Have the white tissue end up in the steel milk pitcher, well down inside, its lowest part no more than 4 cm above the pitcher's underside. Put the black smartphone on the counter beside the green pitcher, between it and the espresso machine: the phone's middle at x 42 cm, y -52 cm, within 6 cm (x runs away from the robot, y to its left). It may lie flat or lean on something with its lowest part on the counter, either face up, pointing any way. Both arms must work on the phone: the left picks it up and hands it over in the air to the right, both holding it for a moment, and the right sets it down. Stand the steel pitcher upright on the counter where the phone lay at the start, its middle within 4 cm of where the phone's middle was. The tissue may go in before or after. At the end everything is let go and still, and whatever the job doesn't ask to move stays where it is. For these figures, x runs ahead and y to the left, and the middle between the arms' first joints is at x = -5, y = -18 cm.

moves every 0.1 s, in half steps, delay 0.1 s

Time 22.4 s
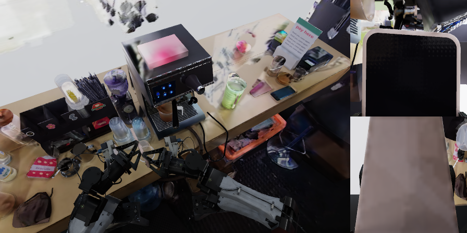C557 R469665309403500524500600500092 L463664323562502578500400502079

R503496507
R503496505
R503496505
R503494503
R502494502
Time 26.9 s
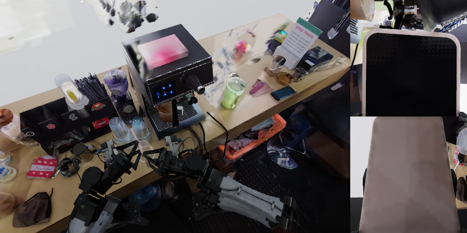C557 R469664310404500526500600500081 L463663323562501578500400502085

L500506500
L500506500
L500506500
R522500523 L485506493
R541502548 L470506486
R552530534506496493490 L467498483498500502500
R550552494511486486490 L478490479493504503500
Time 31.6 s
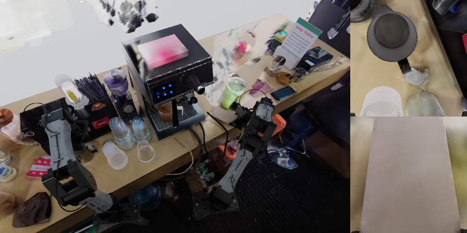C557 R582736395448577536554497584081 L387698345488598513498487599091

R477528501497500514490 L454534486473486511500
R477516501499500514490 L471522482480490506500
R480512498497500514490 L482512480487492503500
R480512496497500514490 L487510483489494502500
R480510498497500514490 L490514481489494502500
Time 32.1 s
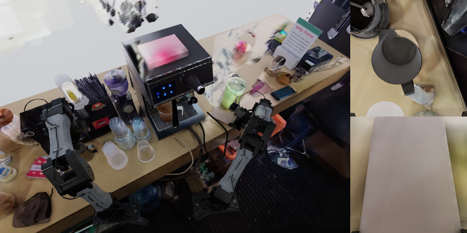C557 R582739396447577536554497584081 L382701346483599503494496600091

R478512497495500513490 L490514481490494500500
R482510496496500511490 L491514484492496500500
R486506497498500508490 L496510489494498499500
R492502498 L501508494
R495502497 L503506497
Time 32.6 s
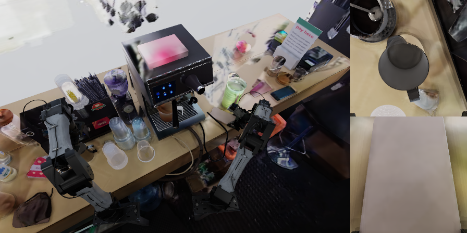C557 R580740396444574536554500584081 L380702344483598500492499600091

R497502497 L503506497
L503504497
L503504497
L503504497
L503504497
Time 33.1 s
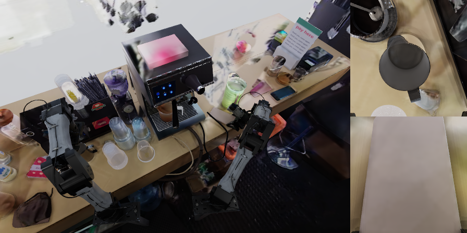C557 R579740396443574536554501584081 L380702344483599499492500600091

L503504497
hold
hold
hold
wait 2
R502500500498500498514
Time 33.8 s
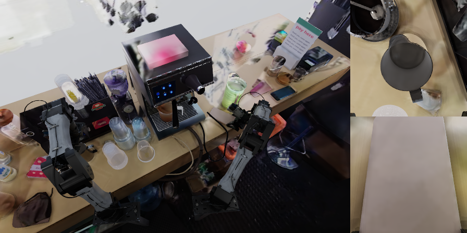C557 R579740395443574536554501584081 L381703343483599498492500600091

R502500500498500498511
R502500500498500498510
hold
hold
R504498501
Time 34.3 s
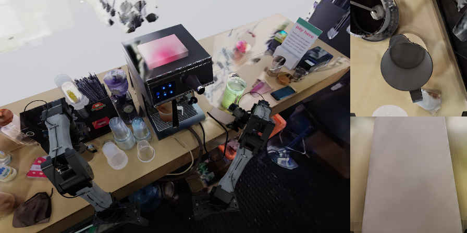C557 R579740395443574536554501584091 L381703343483599498492501600091

R506486499 L488526499
R509474498 L474552499
R510474500 L476546497
R527456498505500495500 L486542499
R540436494507500495500 L493544505
R550416488511502494500 L493556505
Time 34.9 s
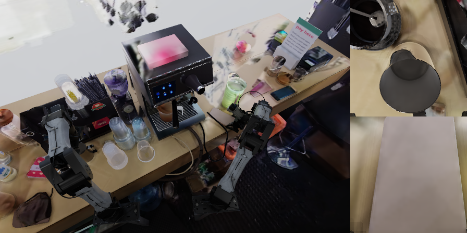C557 R578739392441574531554508584091 L377710342483598498490500599091

R563404485516504491500 L491562502
R553416489519504490500 L494546501
R544402487523508488500 L496536501
R530392476521512488500 L495528505
R519398467516512491500 L497526505
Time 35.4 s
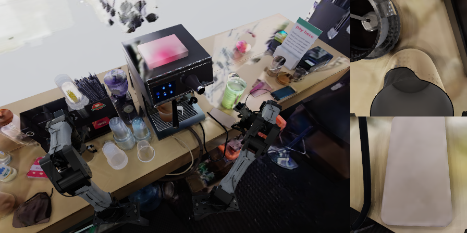C557 R583729387442574533557508582091 L376718342483599498490500600091

R513404456513518495500 L497526503
R508414451511522498500 L497526503
R505418448509524498500 L497524503
R507430467511520498500 L499520504
R506436473511518498500 L499516504
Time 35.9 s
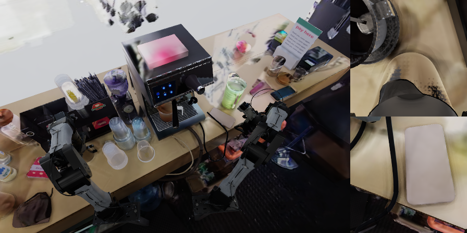C557 R584715378447575540565505576091 L375722341483599498490501600091

R505446475508516500500 L499516504
R506448473508516500500 L499516504
R507448477511514498500 L501514504
R506452481511512498500 L499512504
R507458485511510498500 L499512504
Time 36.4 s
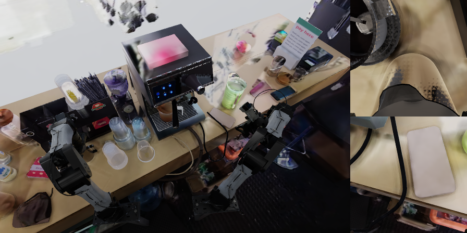C557 R583709372450575544571505571091 L375723341483599498491501600091

R507462487511508498500 L499510504
R507462487511508498500 L501510506
R505460487511508498500 L501510506
R505460487511508498500 L499510506
R506464491511506498500 L499510506
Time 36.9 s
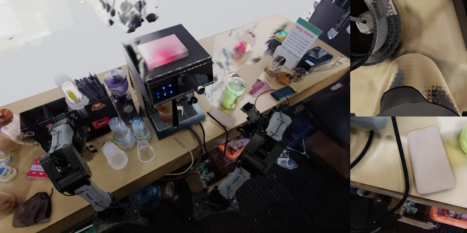C557 R583706370452575546573505568091 L375724341483599498491501600091

R506470493511506498500 L501508504
R505474495508504500500 L502506502
R505474497508504500500
R507474497511504498500
R508474500511504498500
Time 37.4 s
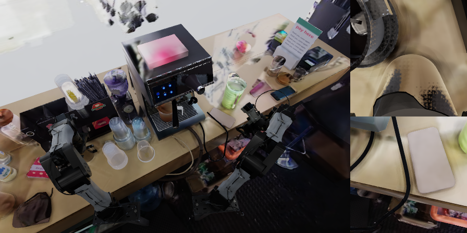C557 R583705369453574547574504567091 L375725341484599498492501600091

R504476499509502498500
R502486500506502499500
R502494502
hold
hold
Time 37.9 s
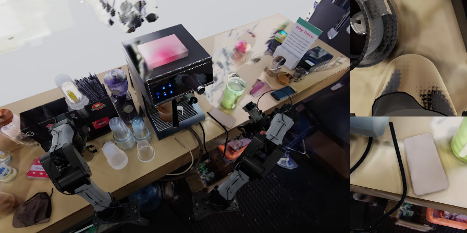C557 R584702369454572551575501566091 L375725341484599498492501600091

hold
L500500500500500500493
L500500500500500500493
L500500500500500500486
L500500500500500500486
L500500500500500500486
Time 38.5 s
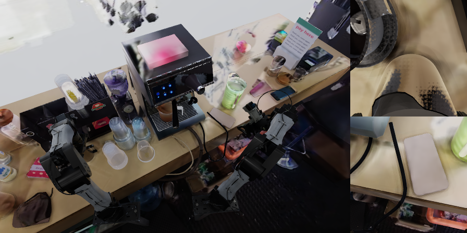C557 R583702369454572551575501566091 L375725341484599498492501600076

L500500500500500500486
L500500498498500500486
L500500498500500500493
L500498500500500500493
L504476491500500500493
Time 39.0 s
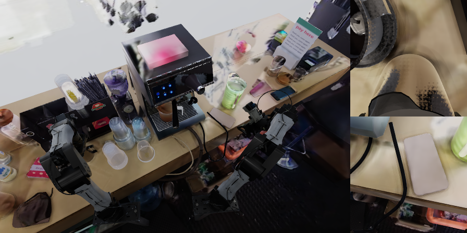C557 R584702369454572551575501566091 L375725341484599498492500600069

L509454486
L520448465500514502490
L526444452505524505490
L535450442509530506490
L540460435509530506490
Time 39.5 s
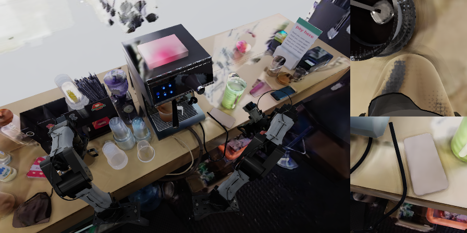C557 R584702369454572551575501566091 L380722334486599496498504600069

L539470443507528504490
L537480449507524504490
L533484458507520504490
L528488463507516506490
L519486477509512506490
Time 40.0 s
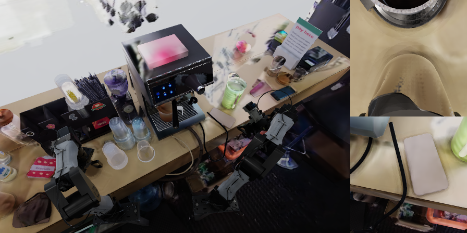C557 R584702369454572551575501566091 L389721321486599498513504599069

L511494486509508506490
L505500495509506506490
L505504497507504504490
L502502498507502504490
L502496500507502506490
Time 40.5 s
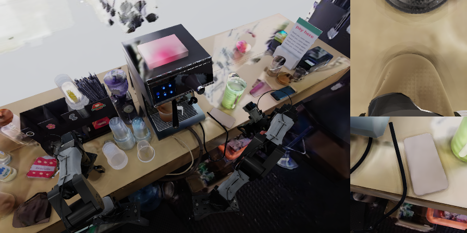C557 R584702369454572551575501566091 L392724317486599499517504598069

L499496504509502506490
L497498505507500506490
L497504503505502503490
hold
hold
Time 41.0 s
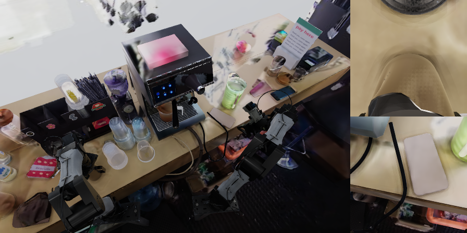C557 R584702369454572551575501566091 L391725317484599501518501598069

hold
hold
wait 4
L502502498502500502524
L502502498502500502524
L502498498502500502515
